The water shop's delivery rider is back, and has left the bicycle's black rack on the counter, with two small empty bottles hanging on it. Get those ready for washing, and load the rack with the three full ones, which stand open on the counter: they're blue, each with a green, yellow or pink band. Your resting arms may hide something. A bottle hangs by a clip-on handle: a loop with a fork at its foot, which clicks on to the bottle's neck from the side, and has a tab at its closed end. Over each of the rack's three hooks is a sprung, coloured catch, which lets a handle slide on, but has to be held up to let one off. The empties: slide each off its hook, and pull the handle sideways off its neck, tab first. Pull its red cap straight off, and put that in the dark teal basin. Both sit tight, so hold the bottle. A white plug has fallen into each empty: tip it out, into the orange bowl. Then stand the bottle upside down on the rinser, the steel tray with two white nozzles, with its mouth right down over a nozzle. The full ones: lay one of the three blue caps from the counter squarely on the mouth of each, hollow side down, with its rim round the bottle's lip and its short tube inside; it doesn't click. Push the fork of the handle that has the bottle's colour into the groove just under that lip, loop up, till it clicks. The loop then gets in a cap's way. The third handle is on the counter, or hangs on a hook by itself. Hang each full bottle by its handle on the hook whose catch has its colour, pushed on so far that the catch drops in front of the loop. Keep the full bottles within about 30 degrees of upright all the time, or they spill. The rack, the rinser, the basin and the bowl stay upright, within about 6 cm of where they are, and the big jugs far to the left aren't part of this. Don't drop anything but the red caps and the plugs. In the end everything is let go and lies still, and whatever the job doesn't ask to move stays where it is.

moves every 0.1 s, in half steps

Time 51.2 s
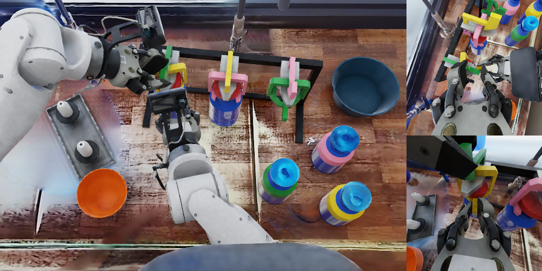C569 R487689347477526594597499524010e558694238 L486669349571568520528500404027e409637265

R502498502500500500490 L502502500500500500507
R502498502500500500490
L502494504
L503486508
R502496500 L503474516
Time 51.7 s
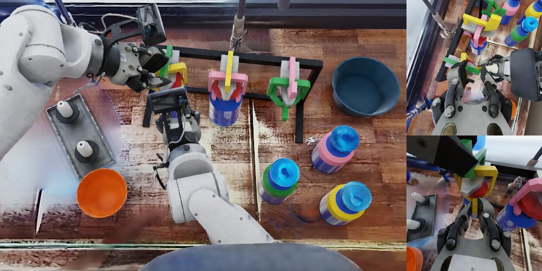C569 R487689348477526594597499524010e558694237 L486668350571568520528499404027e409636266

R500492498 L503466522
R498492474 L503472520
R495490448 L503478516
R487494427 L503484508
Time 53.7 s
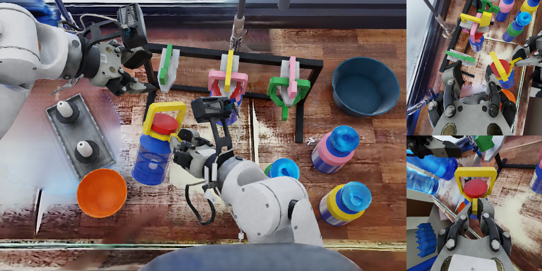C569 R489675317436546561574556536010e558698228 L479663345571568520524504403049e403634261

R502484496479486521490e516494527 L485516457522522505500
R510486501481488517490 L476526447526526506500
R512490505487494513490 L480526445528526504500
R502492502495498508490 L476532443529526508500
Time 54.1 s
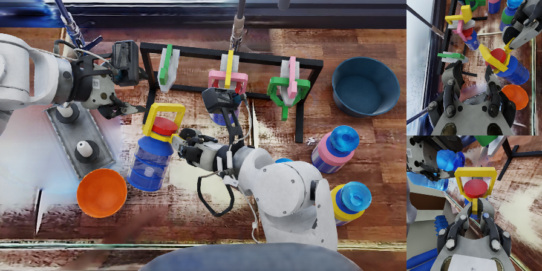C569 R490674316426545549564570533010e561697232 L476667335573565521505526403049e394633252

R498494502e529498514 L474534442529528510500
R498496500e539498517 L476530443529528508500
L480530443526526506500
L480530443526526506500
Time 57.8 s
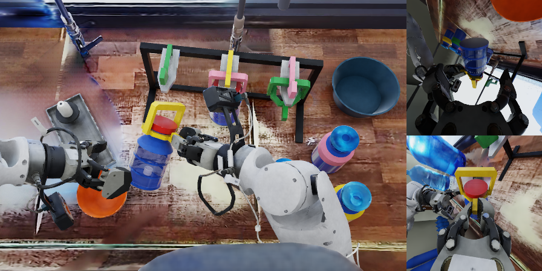C569 R490673317425544550563570533010e574695238 L466682307578561518449545573114e380629227

L542538503496496494500
L553546507496496494500
L540536503
L538532503
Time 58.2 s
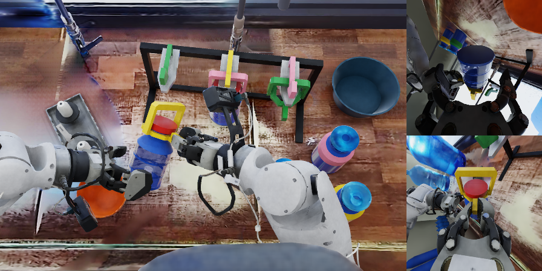C569 R490673317425544550563570533010e574695238 L474689307579559517449548571114e382631232

L543532511
L538528503
L522518503
L508508503498500500462
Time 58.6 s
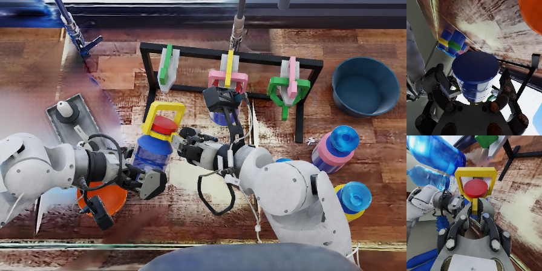C569 R490673317425544550563570533010e574695238 L480694309579559518449548571108e384634237

L504504502498500500462
L502500502500500500473
L502500500500500500492
L502500500500500500493
L502500500500500500493
L502500500500500500493
R506496494
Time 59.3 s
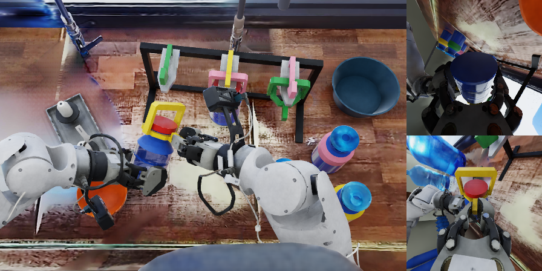C569 R490673317425544550563570533010e574695238 L480694309579559517448548571083e384634237

R511494489
R526486472
R539480459 L496500504
R551480452502500498490 L495496508502492500490
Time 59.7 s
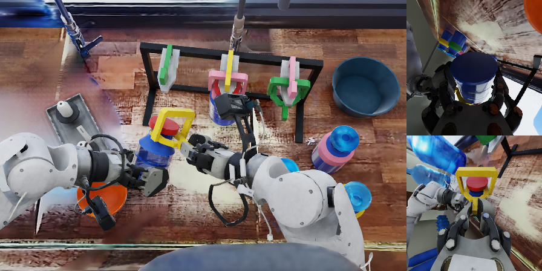C569 R495670311425544550563570533011e579696235 L481694309579559518448548570083e384634237

R557488452502502494490 L497490508506486500490
R550498465502504494490 L502486504506490500490
R545526479505506488490 L502480504510486499490e491484485
R545556485509510479490e557500456 L501472512514476499490e488482477
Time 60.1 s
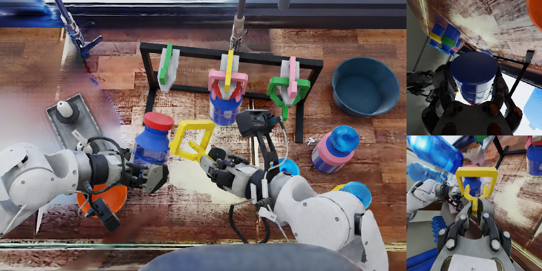C569 R504669305428545553567566534011e585696231 L480693311576558528441545567083e383633235

R537556487507510482490e549500461 L502474506512480499490
R527564488507508482490 L504478506512480499490
R524572494509510479490 L503478510514476501490
R520574493505508480490 L504480504512480499490
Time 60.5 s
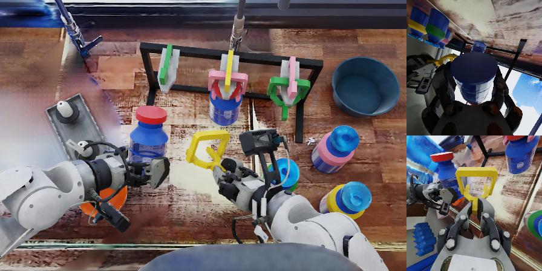C569 R511682304440550562578553533010e594696222 L480689314568555548428538558083e381631231

R518572493507510478490 L506482504514478499490
R520576495512514473490e507506453 L503484510516470501490
R509558489505508482490e495510460 L506488502510482499490
R505554490505508482490 L510490501512482499490
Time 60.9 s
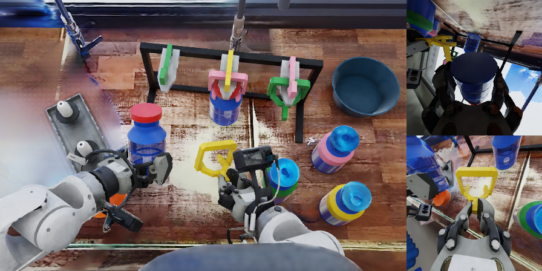C569 R514692304454553571588538529010e595697215 L479687316558550564418533547083e381632230

R512558499512514475490 L503490512518470499490
R510574493512514469490 L510492505518470499490e514508535
R510574493510514467490e474512464 L510498505516470499490e521510547
R510572495512514469490e461518455 L510496505514476501490
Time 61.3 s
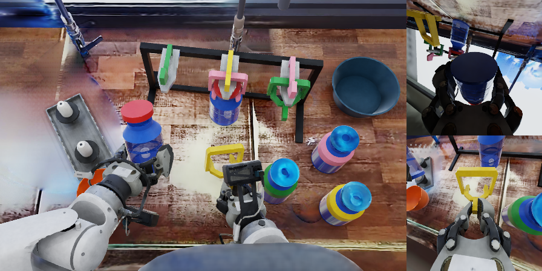C569 R518703305474551582596515522010e594698211 L478686319540542582409527530083e384635236

R505574492508514473490 L512498503510484499490
R503570490507510478490 L508498499504492498490
R502562494505508484490e463510454 L506494500
R502556494501504490490e460510447 L504492502e503478514
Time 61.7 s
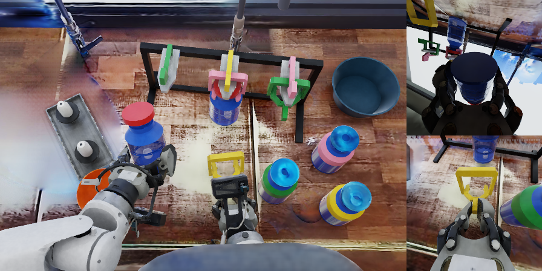C569 R518714305486548587599500516010e588700204 L479687319535540585407527525083e386637240

R501554492 L504492502e505474516
R504540496 L504490502
R504532498e480502473 L504492502
R504524496496502498525e480502475 L504492502
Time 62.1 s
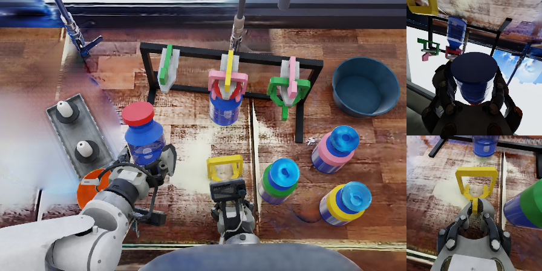C569 R518719305487548587599499515012e585701199 L479686319535540585407527525083e386634241

R503522492494502498525 L504492502
R502514494496500498520 L504494502
R502508498 L504494502
R502508498 L504494502
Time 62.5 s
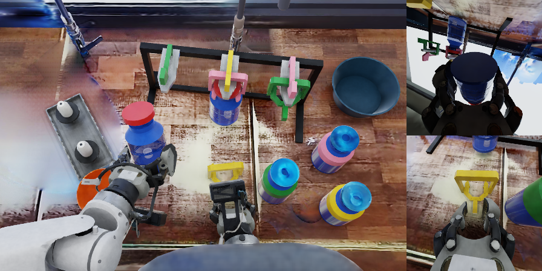C569 R518720304487549586599500515034e584701198 L479686319535540585407527526083e386634241

R504508498 L504494502
R504508498 L502494502
R503500492 L502494502
R503492486 L500496502
R504470474498496502500 L500496502e503482508
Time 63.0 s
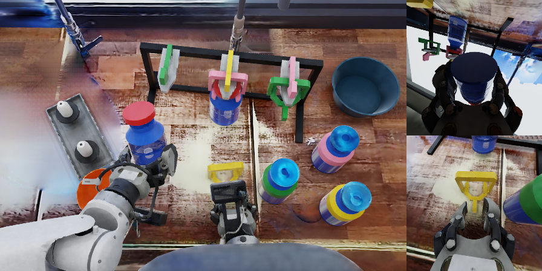C569 R519718303487549586599499515034e584701198 L479686319535539585407527526083e386634241

R504452464496490504500e512494471 L500496502e503480510
R504462472498492502500e504494474 L502494502
R501474492496486506500 L500496500
R492478505493474511500
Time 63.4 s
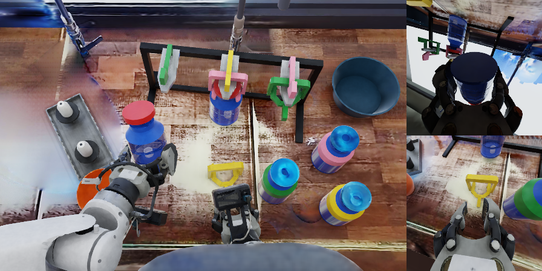C569 R517711298477550583597504524034e587700194 L479686319535539585407527526083e387632243

R495462520497470510500
R492456527497470510500 Le502486506
R486450529497474508500 Le505484508
R480442533497476508500
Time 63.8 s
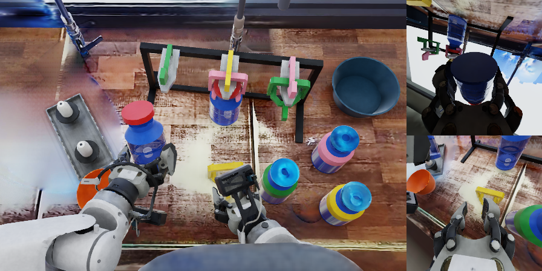C569 R513701302453551572587515547034e591699204 L479686319535539585407527526083e387630243

R472438532499478508500
R472438536499482508500
R478456528498488506500
R476454528498490504500
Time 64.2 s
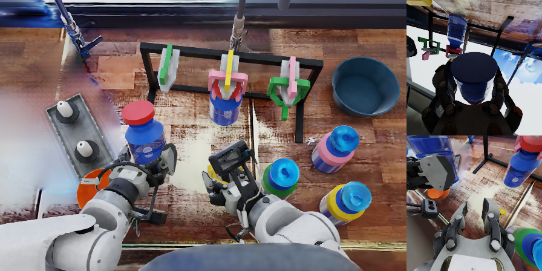C569 R507690307442549565580520557034e587699216 L479685319535539585407527526083e387629244

R468452524496488504500
R464440530498488506500 Le505488508
R464440530498490504500 Le505488508
R464440530498490504500
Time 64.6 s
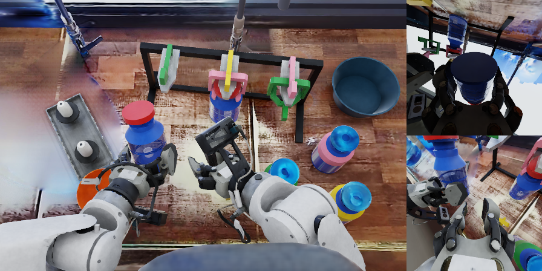C569 R499679312435548558574524563034e581697229 L479685319535539585407527526083e388628244

R462440529500490504500
R475460522500494502500e498476554
R475460520498492504500e504470556
R471460522498490502500
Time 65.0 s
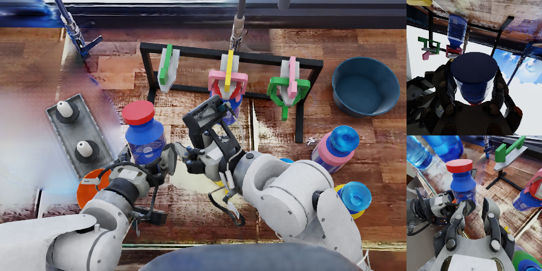C569 R493669316429546554569526568034e579693241 L479685319535539585407527526083e388628244

R472456526498492502500
R473460520498492502500
R477470514498496502540e503470542 Le504490506
R478480507498498500540e510472535 Le505488508
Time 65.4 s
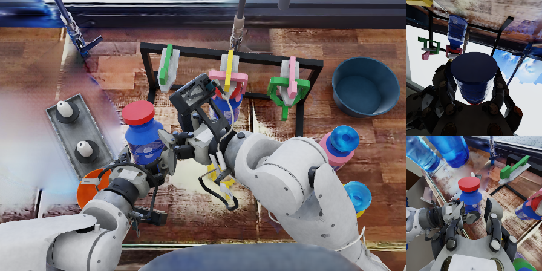C569 R488661319426544550565529571055e576688249 L479685319535539585407527526083e388627245

R482490505500498496540
R484494505500498498524
R486494503498498500513
R488496503e513482517
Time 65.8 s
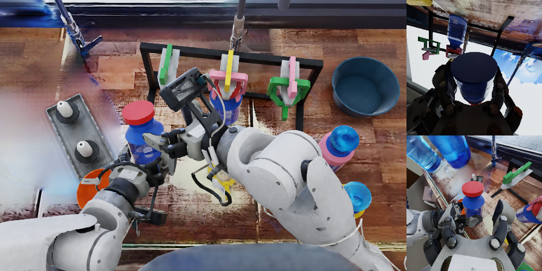C569 R484658319425544549564529572088e575685253 L479685319535539585407527526083e388626245

R490498501e519480519
R494500504
R494500504
R492500505
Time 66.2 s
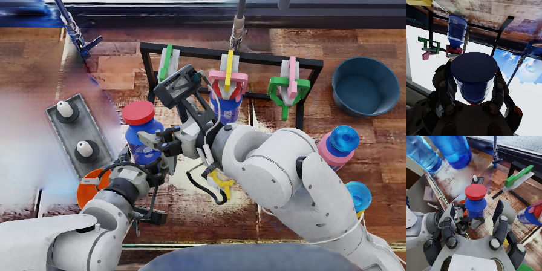C569 R483657319425545549564528572089e577682256 L479685319535539585407527526083e388626245

R496504502e511490507 Le504490506
R498506502e512492505 Le504490506
R504508504
R502506502
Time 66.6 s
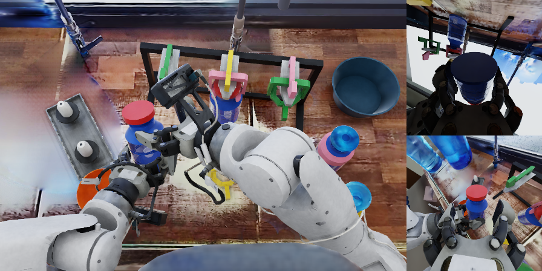C569 R482657319425545549563528572089e578680257 L479685319535539585407527526083e389625246

R502506502
R502506502
R502506502
R502506502
R502506502
R502506502
R500504500
hold
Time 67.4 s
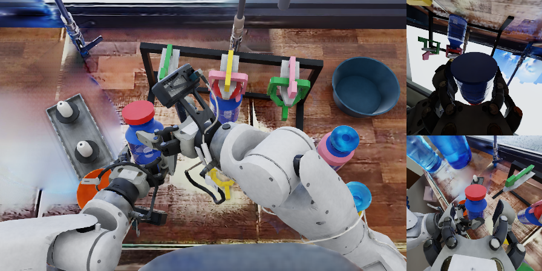C569 R482657319425545549564528571089e578680257 L479685319535539585407527526083e389625246

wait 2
R481510515500498500500
R464520528502496498500
R448526536
R442526536
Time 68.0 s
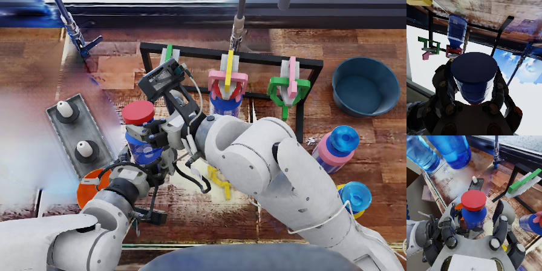C569 R475662325425546548563527573089e574680258 L479685319535539585407527526083e389625246

R456522525
R471512514
R486502507500500500464
R492498503500500500464 Le504492506
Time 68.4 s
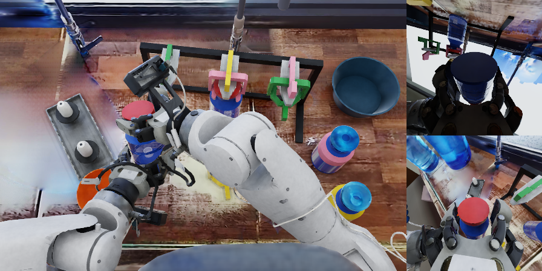C569 R470665328425546548563528573071e570679259 L479685319535539585407527526083e389625246

R498496500500500500475 Le504492506
R500496502500500500490
R500496502500500500490
R500496502500500500490
R500494504 L500502500
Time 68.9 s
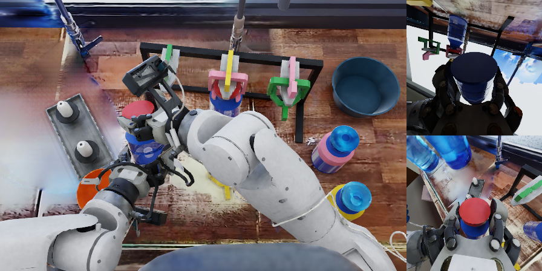C569 R470665328425547547563527573064e570678260 L479685319535539585407527526083e389624247

R498490506 L502504498
R497478510 L502512494
R497468516 L503518490
R514456525504504504490 L503522480500500494490
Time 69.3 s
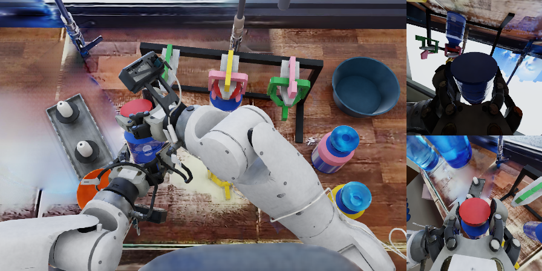C569 R470663329425548546563528573064e569677261 L479686319535536586407528526083e389625247

R530444534506506504490 L504528470497498486490
R556458530504506502490 L496522470497492480490
R569476519502506500490 L493508478498490476490
R577484519504506500490 L493504480498490474490
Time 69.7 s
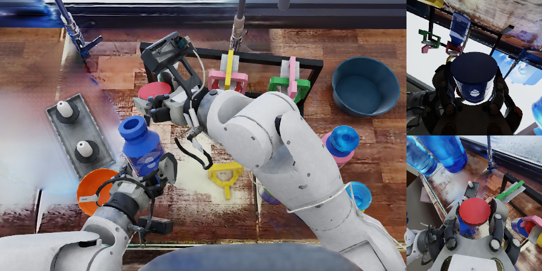C569 R480656334427546550565526571064e574675262 L479688314536531588412542522083e388630245

R549490511 L493504488499494486490
R551492511502504502490 L495506488499494486490
R561490510502504502490e548496495 L495502486501492480490
R577486517502508500490e558494494 L493508482498490476490
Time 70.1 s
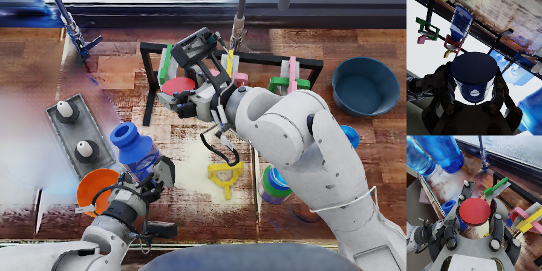C569 R489655335427545552566526570064e580675261 L478688312536527589416551518083e387633243

R553488514502506500490 L495506488499494486490
R551486513504504500490 L495508488499494486490
R561486512504504500490 L495504488501492478490
R577486517502506500490 L493510486498492476490
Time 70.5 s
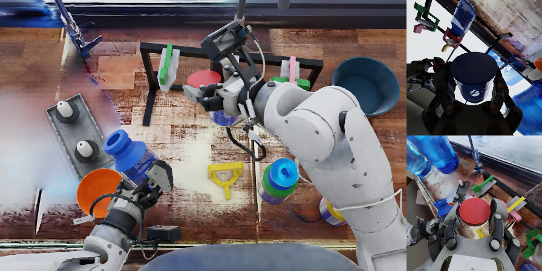C569 R501653338430545555569525568064e587674260 L477688310534522591423562514083e387636242

R551490511 L495510490499494486490
R551490511502504500490e542490491 L495510492499494486490
R561490508504504500490e549490487 L497508490501492480490
R579486517506508500490 L495512488501492478490
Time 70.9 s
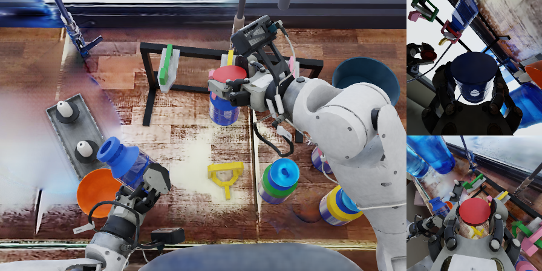C569 R514652340431545557571524566064e596673258 L476690308532516593433574510083e388640242

R553488510502506500490 L497510492499496486490
R551492511502504500490 L498510494499494486490
R561492512502504500490 L497510492501492478490
R579492519502508502490 L497516488500492476490
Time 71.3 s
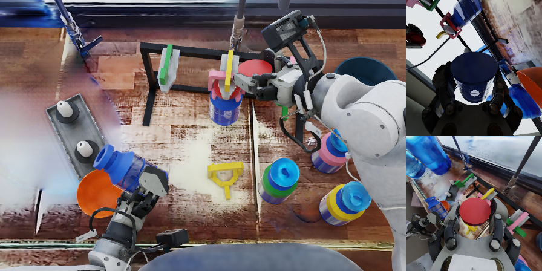C569 R525650342433544560573523565064e601672255 L475691306529511595444582508083e389644242

R551496511e535488486 L497512492499494486490
R549502511502504500490e537488483 L500510494499494486490e501530486
R561506514504504498490 L499510492501492478490e503538482
R573506519502508500490 L495516488500490476490
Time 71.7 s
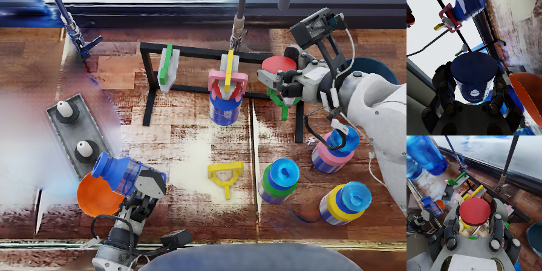C569 R536651345435543562575522563064e608671251 L475693305525507597455589505083e390650240

R573512519502508500490 L497516488500492476490
R571518517502506500490 L499514490500492474490
R569520517502506500490 L497514490500492476490e507540478
R567526518502508502490 L499510490498492476490e502538470
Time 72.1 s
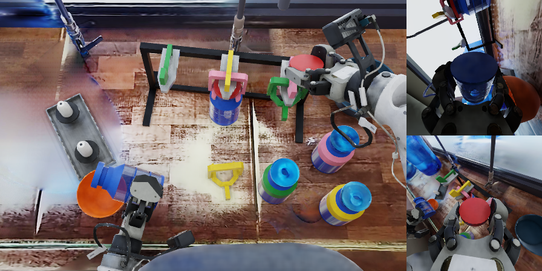C569 R549655348438542566577520560064e613671246 L474695303520502598472596504083e392656239

R565532518502508502490 L495510492496492474490
R563536516500506500490 L498508494498494476490
R559540516502506500490 L498504494499498478490
R559542518502508500490 L500500494496498476490e496520466
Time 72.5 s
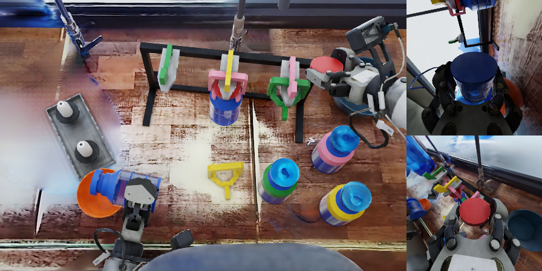C569 R561662351440541569579520558064e616673241 L473696302517501599489599501083e392660236

R559550516500508500490 L498496496496498476490e493522460
R557550518502506500490 L496496496496498474490
R557552518502506500490 L498494498496500474490
R557554516500506500490 L500492498494502474490
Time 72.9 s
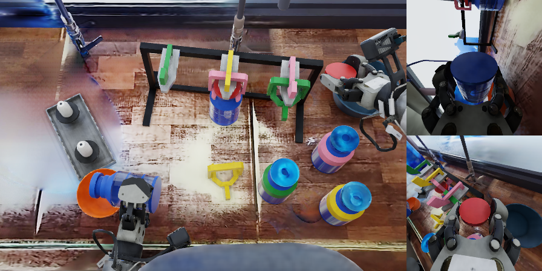C569 R570671354442541571581519555064e618674237 L473695302516500599506600499083e391662231

R537534510 L500494498497502486490e492504476
R537532512502506500490 L498494498497502486490e492506472
R545538515504506502490 L498494496497502478490
R557554516500506500490 L498492498496502474490
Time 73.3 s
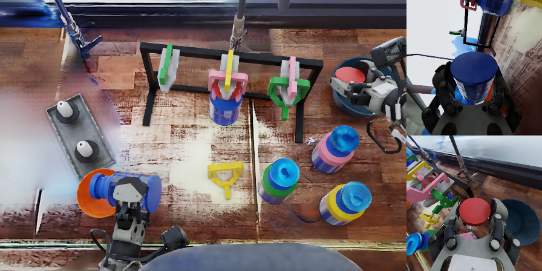C569 R578679357445540573583518553064e618675235 L473693301517500599520598496083e390662227

R537534512 L500496498497502484490
R535530512502506500490 L496494500497502486490
R543538515504506502490 L494492500497502478490
R553556516500506502490 L494490500496502476490e491496481
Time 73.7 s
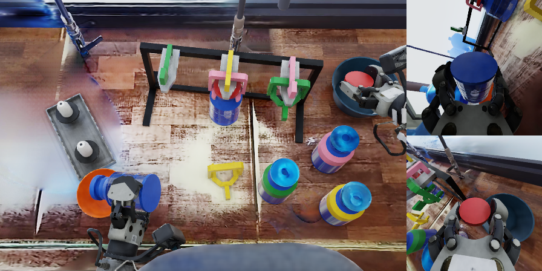C569 R588688360448539576585517550064e618675234 L472692301518500598536593493083e388660226

R535534512 L498492500497502486490e495500482
R531532514502504500490 L492494499497500484490
R535538520 L490492499494502476490
R545554519500506500490 L488492501494502474490
